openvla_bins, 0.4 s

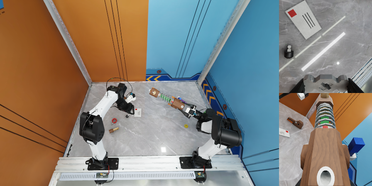R 310 97 852, -81 -46 37, 46 -88 -10, 52. L -69 141 847, 43 64 64, 74 15 -65, 61. Camera 892, -2 -63 -78

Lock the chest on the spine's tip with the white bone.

98 141 119 127 114 112 32 109 105 95 175 200 132 56
